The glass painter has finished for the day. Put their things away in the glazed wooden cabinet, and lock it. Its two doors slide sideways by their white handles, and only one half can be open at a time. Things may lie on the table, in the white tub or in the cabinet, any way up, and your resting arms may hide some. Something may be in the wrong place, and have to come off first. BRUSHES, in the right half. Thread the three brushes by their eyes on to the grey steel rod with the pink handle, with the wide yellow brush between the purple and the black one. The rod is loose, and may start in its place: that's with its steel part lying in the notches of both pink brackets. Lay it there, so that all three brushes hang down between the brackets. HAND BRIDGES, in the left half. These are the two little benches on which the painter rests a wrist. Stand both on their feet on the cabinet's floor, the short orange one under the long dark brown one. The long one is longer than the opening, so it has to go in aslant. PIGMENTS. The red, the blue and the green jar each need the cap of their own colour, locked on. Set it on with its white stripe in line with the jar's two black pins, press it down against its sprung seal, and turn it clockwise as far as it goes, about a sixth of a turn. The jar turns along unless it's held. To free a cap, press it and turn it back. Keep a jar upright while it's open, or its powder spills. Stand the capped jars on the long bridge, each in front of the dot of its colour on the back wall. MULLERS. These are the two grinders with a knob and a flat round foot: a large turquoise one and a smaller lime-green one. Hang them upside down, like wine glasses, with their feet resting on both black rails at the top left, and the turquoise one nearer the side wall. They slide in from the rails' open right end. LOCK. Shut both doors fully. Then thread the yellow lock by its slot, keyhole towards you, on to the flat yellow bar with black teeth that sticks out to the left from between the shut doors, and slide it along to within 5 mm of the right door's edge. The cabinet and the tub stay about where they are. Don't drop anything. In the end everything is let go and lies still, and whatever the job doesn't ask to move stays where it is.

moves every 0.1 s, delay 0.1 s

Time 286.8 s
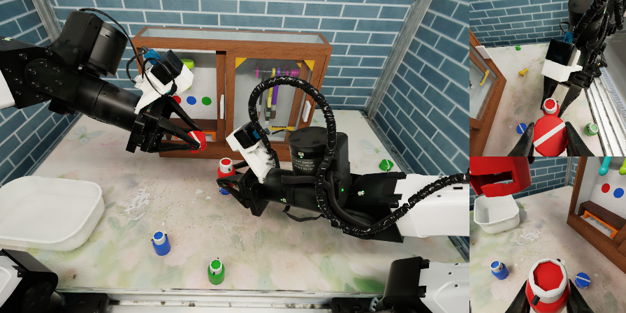C542 R496584332420535549552500585034 L488561330589546500497505400033

R494491501 L522500504500497500490
R494491501 L519499506501496500490
R495493501 L514498507502496500490
R497497500 L511498506501496500490
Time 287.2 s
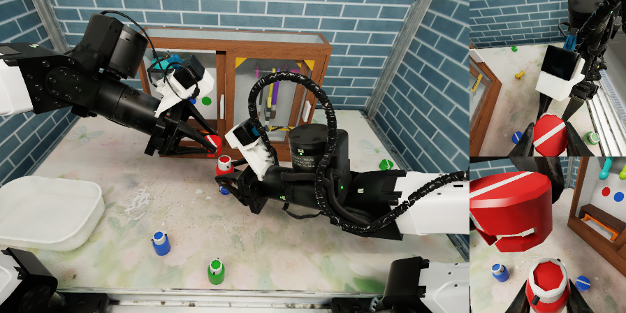C542 R495582332419533549552500586034 L494562330589547498496504400033

L510499505501496500490
R500502499 L510499504501497500490
L507498504501497500490
L506500504500497500490
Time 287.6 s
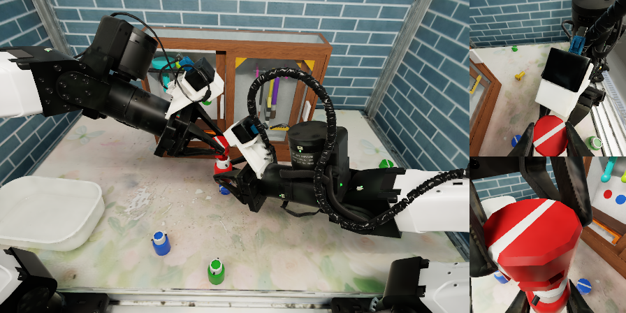C542 R495581332419533548550500586034 L497563330588547499497503400033

L507500504
L506499503
L505499502
L504499503500497500490
